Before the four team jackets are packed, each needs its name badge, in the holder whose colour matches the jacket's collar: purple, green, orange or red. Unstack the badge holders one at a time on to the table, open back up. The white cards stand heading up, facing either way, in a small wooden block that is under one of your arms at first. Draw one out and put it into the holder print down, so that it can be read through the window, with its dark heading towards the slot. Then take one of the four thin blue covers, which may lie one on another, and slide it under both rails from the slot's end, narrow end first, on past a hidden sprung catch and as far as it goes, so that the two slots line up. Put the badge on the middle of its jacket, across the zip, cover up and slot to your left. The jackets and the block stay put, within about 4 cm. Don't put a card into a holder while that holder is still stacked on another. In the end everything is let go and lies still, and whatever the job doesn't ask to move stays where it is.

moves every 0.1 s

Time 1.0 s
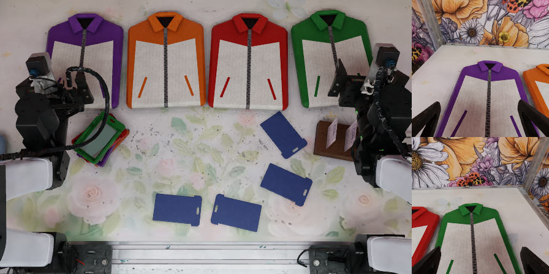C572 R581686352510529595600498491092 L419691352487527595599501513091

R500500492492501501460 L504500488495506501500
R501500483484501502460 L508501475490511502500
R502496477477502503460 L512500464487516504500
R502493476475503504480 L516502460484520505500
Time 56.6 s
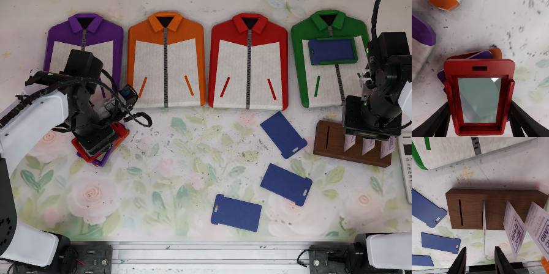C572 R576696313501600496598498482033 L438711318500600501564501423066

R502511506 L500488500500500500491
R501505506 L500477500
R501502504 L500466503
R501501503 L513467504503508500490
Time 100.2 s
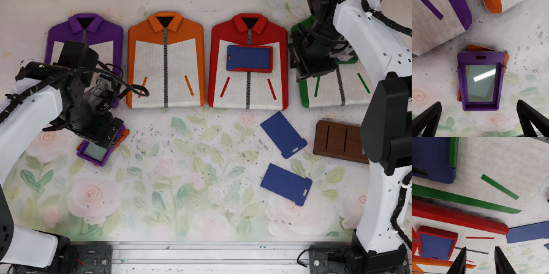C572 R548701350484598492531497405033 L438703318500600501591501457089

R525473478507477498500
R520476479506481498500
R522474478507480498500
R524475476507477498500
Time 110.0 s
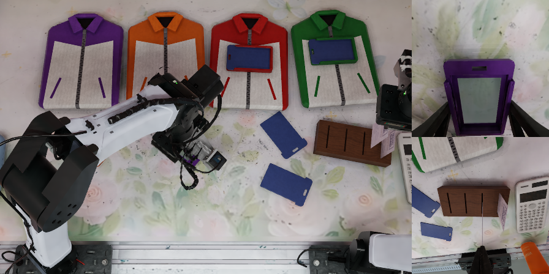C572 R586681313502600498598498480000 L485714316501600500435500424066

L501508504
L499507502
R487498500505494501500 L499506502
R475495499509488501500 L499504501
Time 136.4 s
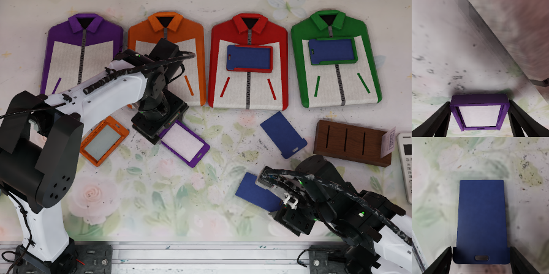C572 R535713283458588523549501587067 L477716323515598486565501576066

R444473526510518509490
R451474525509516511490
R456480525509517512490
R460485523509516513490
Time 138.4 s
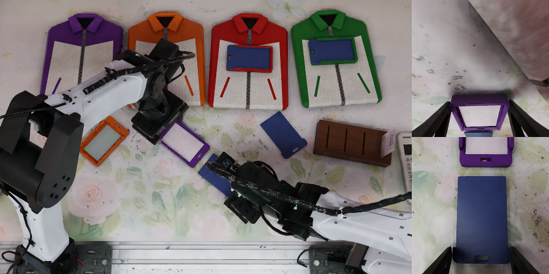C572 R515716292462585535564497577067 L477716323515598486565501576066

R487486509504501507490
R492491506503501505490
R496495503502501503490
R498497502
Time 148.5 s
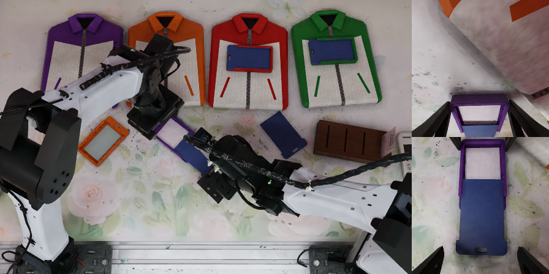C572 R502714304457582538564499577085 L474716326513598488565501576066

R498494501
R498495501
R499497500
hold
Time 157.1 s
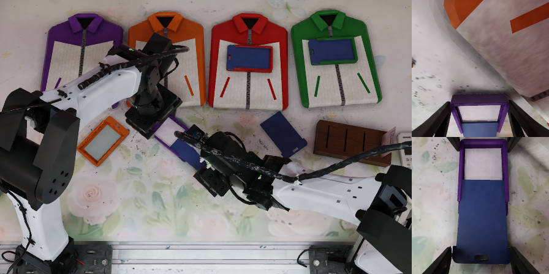C572 R499715305458583537564498577067 L473716327511599489565501576066

R502502499 L502500499
R502501499 L502500499
R498502502
R494502505
R489502509
R488503510 L499500502
R488503510 L495501504
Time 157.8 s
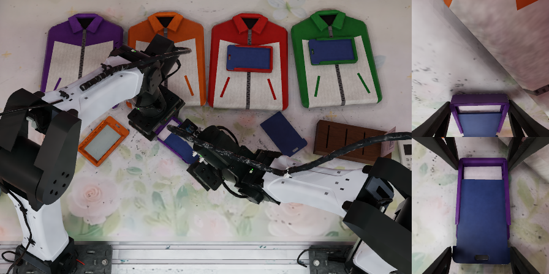C572 R495715309457582538565498576067 L475716325513598487565501576066

R488503509 L495501504
R493503506 L495501504
R493502505
R493500505 L502500499
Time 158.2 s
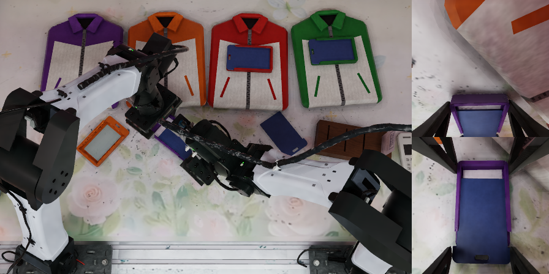C572 R492716311458583538564498577067 L473716327511599489564501577066

R491500506 L502500499
R493500505 L502500499
R494500504 L502500499
R495500504
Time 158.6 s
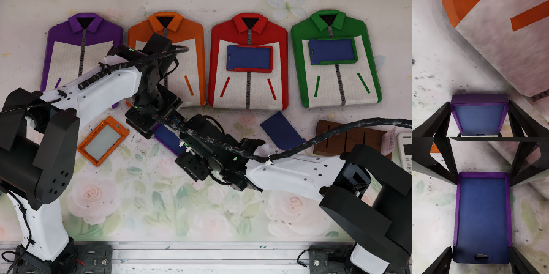C572 R489716314458583537564498577067 L473716327511599489565501576066

R495500505
R495499505 L502500499
R495499504 L502500499
R495499504 L502500499
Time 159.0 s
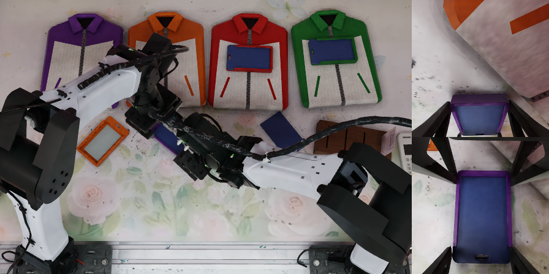C572 R489716314459584536564498577067 L473716327511599489565501576066

R495499504 L502500499
R495499504 L502500499
R495499504 L502500499
R495499504 L502500499
R495499504 L502500499
R495499504 L502500499
R495499504 L502500499
R495499504 L502500499
R495499504 L502500499
R495499504 L502500499
R495499504 L502500499
R498499502501501501524
R500500500501501502524
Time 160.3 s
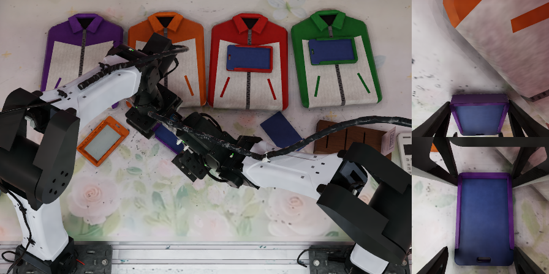C572 R488716314458583536564498577082 L474716326513598488564501576066

R503495498501501501515 L499488500
R510492493 L487477507502501503490
R515482489 L486477507502501503490
R520473485 L486482507502501504490
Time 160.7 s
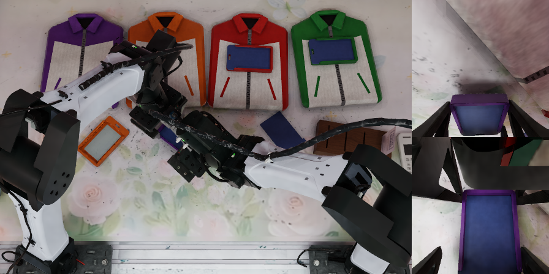C572 R487712315456581538564498577090 L477713326516598486564501576066

R521481485498501497500 L485488505503501504490
R520493487497501495500 L484490505503502505490
R519508489496501493500 L484491506504501505490
R519512489495501493500 L484491507504501505490
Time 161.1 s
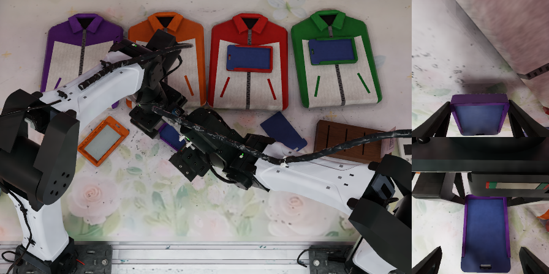C572 R488706314454580539564499577090 L476712325516597484565502576066

R517511490496501494500 L484484509505502504490
R516510490496501494500 L485477510504501503490
R524503494497503495500 L482476515504507504490
R531492501498505497500 L477480519503512506490
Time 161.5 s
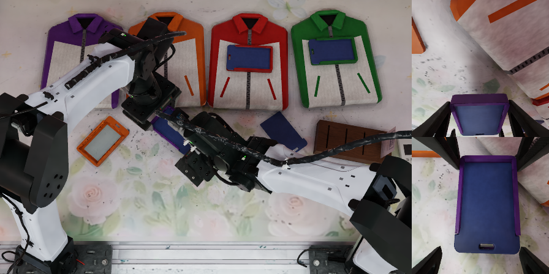C572 R492709312458583537564498577090 L474706328515598488565500576066

R538489507499506498500 L471489523502516508490
R543491513499507499500 L466498524501518509490
R543498511498506498500 L466508521499518510490
R544503508497505497500 L466512519498519510490
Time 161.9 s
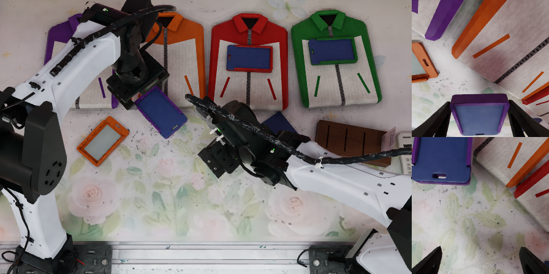C572 R506705315463584540571498570090 L465700338509599492576498565066

R542502507498504497500 L467511521498520510490
R541501507498503498500 L468509523499519509490
R541501508498503498500 L467509524499519509490
R541501508498503498500 L466510523499520510490
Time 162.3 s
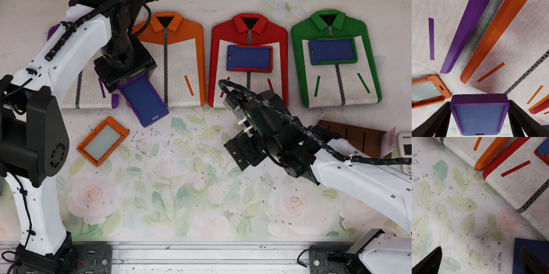C572 R521705319467585541576498565090 L457700347503600493586501552066

R540502507498503498500 L467510522499519510490
R540503506498502498500 L467510523499520510490
R541504506498502498500 L466510525499520510490
R539505505498502498500 L467510525499519510490
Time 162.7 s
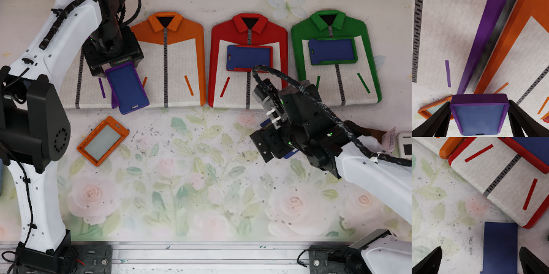C572 R535705322472586542581498559090 L449699355496600496593505537066

R532514503498502499500 L475511515497537507490
R524522502498501499500 L484512506494556505490
R513519500 L491512500492572503490
R503510503 L493512501492580502490
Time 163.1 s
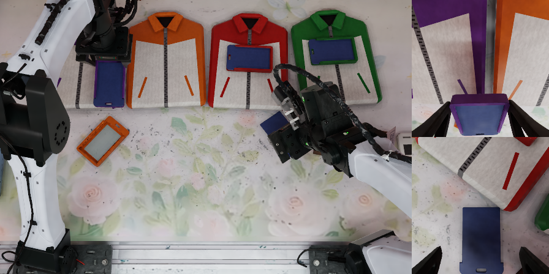C572 R543709322475588541583498556090 L445699358493600497600507499066

R498504504 L494512501492583501490
R497502503 L495512502492585501490
R498503502 L495512502492586501490
R498504502 L495512502492586500490
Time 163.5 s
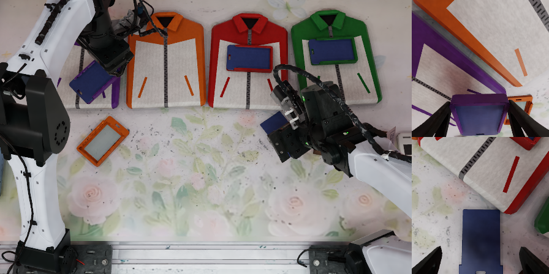C572 R543709323474587542582498557090 L444699358493600497569503428066

R499504501 L485512513494569503490
R500503501 L475512524496552506490
L474512527498534507490
L469516526499526508490
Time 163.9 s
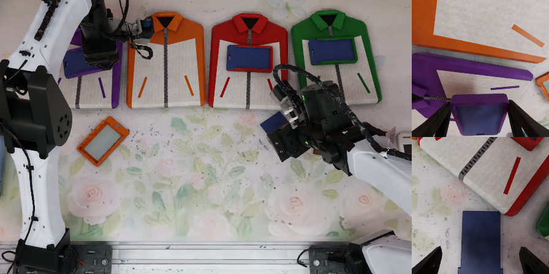C572 R543710323473587541582498557090 L440699364491600501516502401066

L470520522498522509490
L477524517498520508490
L484528513499518506490
L491528507499511505490
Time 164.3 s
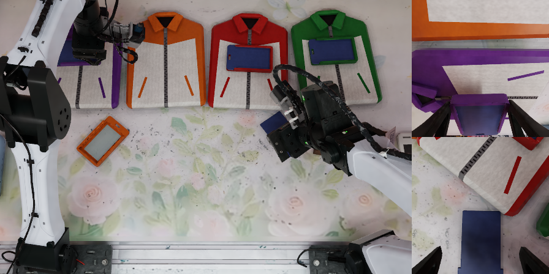C572 R543710323473587541582498557090 L434703368487599501499501400066

L495528505499505504490
L496523505501500503490
L497522505501497503490
L497521503500497503490
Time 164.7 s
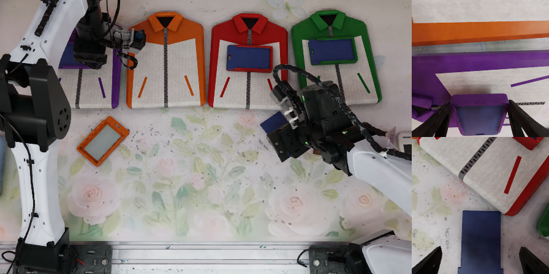C572 R543710323473587541582498557090 L434706368486599501496501400066

L497517504500497503490
L497516503500498502490
L496516502500498503490
L496516502500498503525
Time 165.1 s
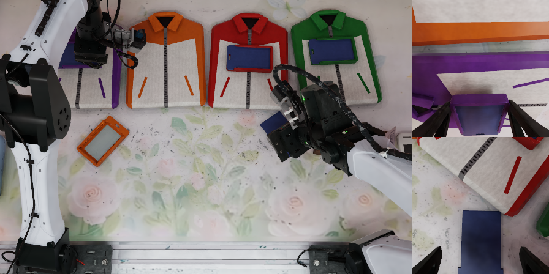C572 R543710323473587541582498557090 L434707369486599502498502400069

L497515502499498503525
L496514503500498502517
L497513502
L498511501
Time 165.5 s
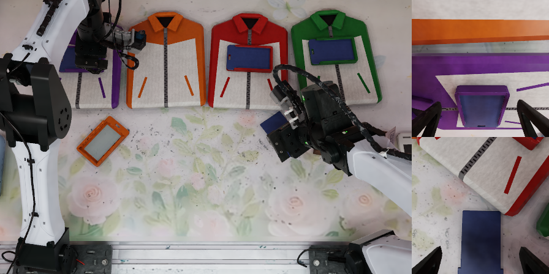C572 R543710323473587541582498557090 L433709369485599502499502400089

L499508500
L500498499
L500490499
L500480498
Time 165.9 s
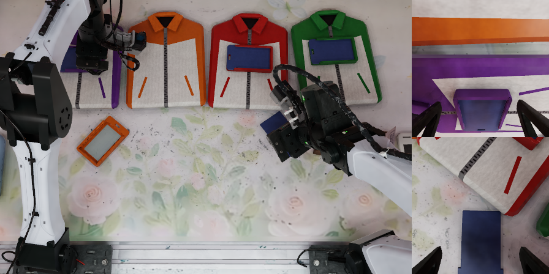C572 R543710323473587541582498557090 L433710369484599502499502400089

L500471498
L502471486500494499500
L503475473500488498500
L504481458500482496500
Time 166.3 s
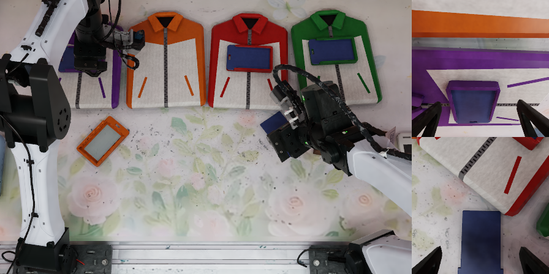C572 R543710323473587541582498557090 L432707364483599497506498400089

L506476456504478495500
L508474474508482495500
L511478478509482494500
L513484474509481493500
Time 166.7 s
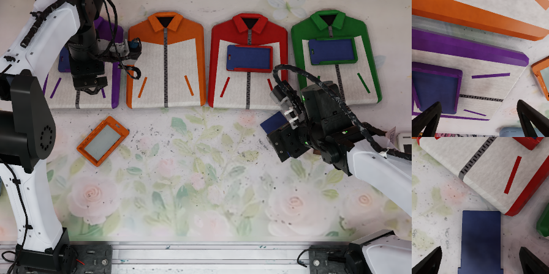C572 R543710323473587541582498557090 L432704352485599495525499403089

L511488474506484494500
L512485473507482494500
L513485475509480493500
L511487476507484494500
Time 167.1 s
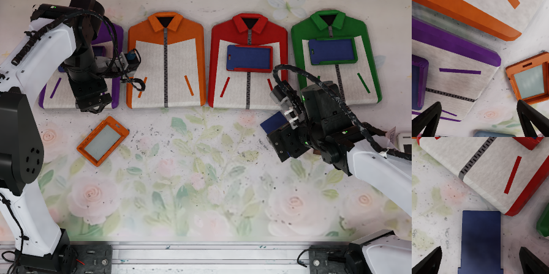C572 R543710323473587541582498557090 L433704340488599495542500409089

L512487474507483494500
L513488473508481493500
L511490474506484494500
L511490476506484494500
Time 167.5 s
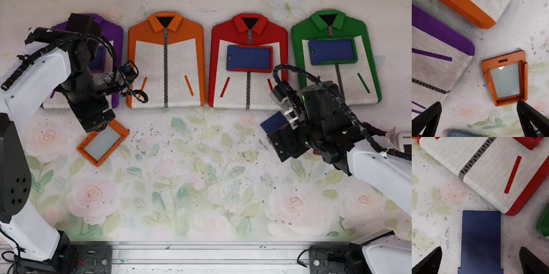C572 R543710323473587541582498557090 L435704330491600496556501417089

L511491482506485494500
L510494479505485494500
L509493483505488495500
L509495489505489495500
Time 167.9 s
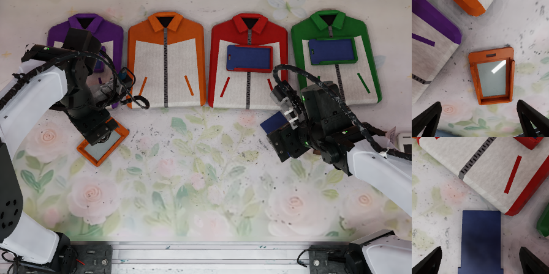C572 R543710323473587541582498557090 L436704323494600497566502425089

L508498493505491495500
L508500495504492495500
L507500496504493495500
L507498498505494496500
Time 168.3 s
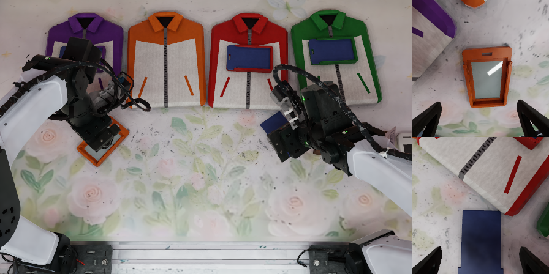C572 R543710323473587541582498557090 L436707320495600497573501432089

L507497498505494496500
L507497498505495496500
L507496499504496496500
L507494500504498496500
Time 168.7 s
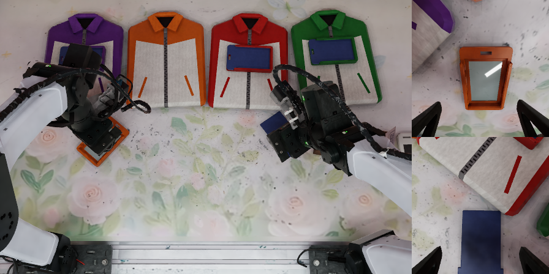C572 R543710323473587541582498557090 L436708319496600498577502436089

L507493502504499496500
L506492502503500497500
L506492501503501497500
L506492501503501497500
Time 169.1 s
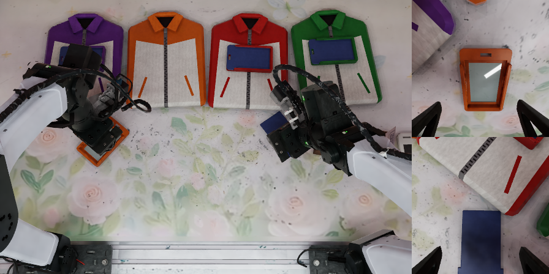C572 R543710323473587541582498557090 L437708319497600499577502436089

L505493501503501497500
L503496500
hold
hold
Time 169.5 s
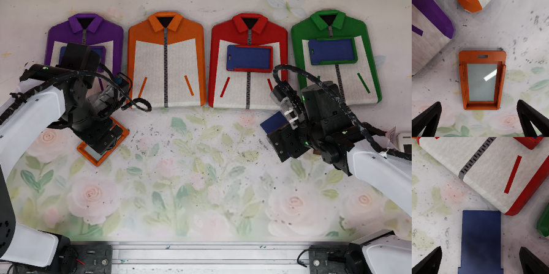C572 R543710323473587541582498557090 L438706319500600501577501436089

hold
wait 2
R499506500 L501508499
R499511499 L502514498500501501500
R498514499 L502518497
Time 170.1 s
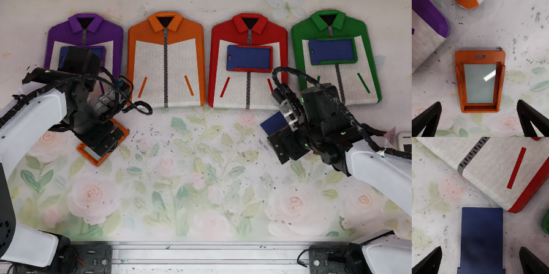C572 R543713322474588539582499557090 L438709318500600501577501436089

R497509502 L502515500
R496504506503500501500 L501514502
R496502508504501501500 L500514503
R496503507503501501500 L499515502
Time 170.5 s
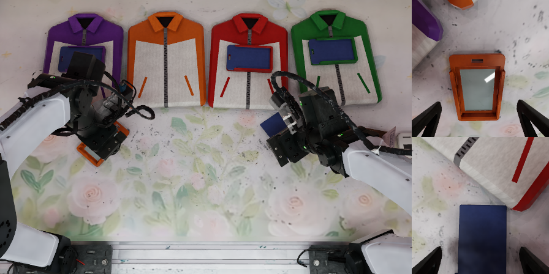C572 R543716321474589539582499557090 L439712318500600503576502435089

R497504506503501501500 L499515501
R498502505503501501500 L499513501
R498501505503500501500 L499512501
R497501505503500501500 L499512501
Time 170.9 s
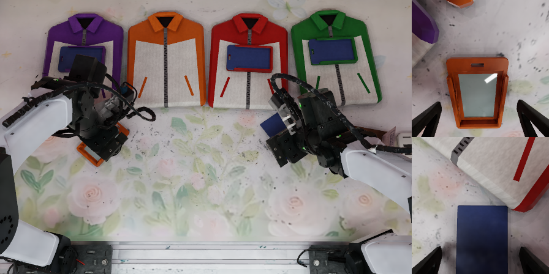C572 R543718322474588539582499557090 L439714318500600503576502435089

R497501504 L499510500
R498501503 L498508500
R499501502 L499506500
R499501501 L498506499
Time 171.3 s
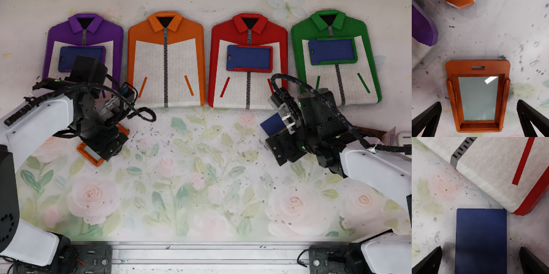C572 R543718323473588540582499557090 L439715319500600503576502435089

R498501501 L498506499
R498501500 L498506498
L498505498
L498502499
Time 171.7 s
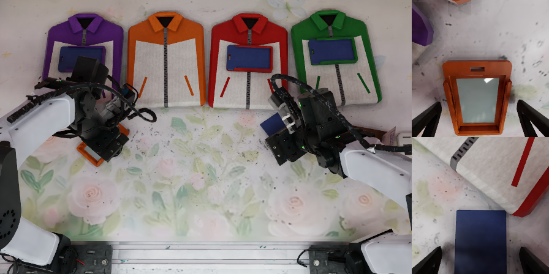C572 R543718323473587541582499557090 L439716318500600502576501435089

hold
hold
hold
R500502499 L500500500499501500466
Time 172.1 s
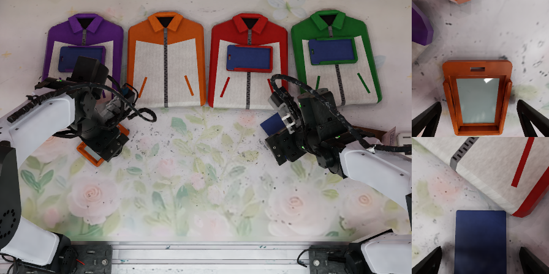C572 R543718323473587541582498557090 L439716318500600502576501435089

R500502499 L500500500499501500466
R500502499499500500462 L500500500500501500482
R500502499499500500462 L500500500500501500491
R501502498499500499480 L500500500500501500490
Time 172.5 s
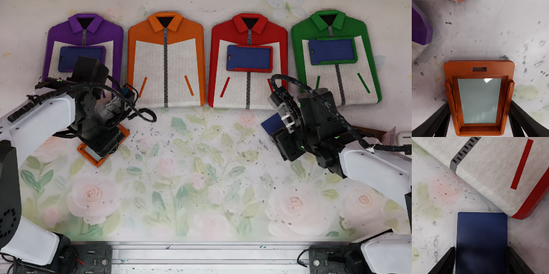C572 R543718324473587542582498557059 L439717318499600501576501435066

R501502497499500499494 L500500500500501500490
R501502497499500499494
R501502497499500499494
R501502497499500499504 L500494500
R501502498 L500488500
R501502498 L500477500
R501502498 L500466501
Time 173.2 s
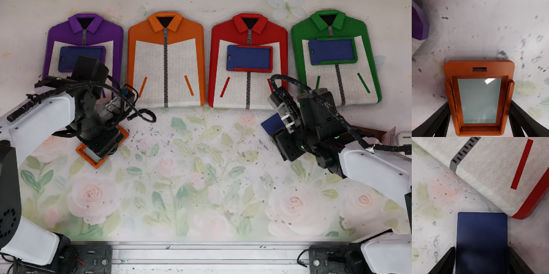C572 R542718324473587542582498557059 L439715317499600499576500435066

R500498497 L508465503502508499490
R499494496499499500500 L515469501502516499490
R487492489499493500500 L523480496501523499490
R476489483499487500500 L528488494501526500490
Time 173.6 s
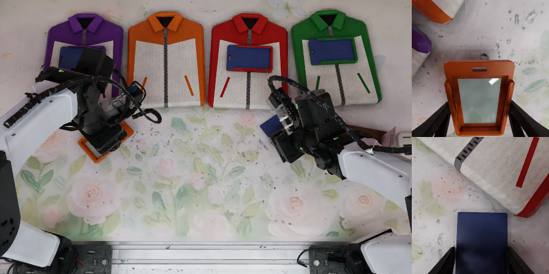C572 R541718322473587540581498559059 L444709317499600500565500424066

R466492479500483500500 L530491496501527499490
R462495480501481501500 L530491499502527499490
R472497489501486502500 L530492501502527499490
R482500495501490502500 L530495500502527499490
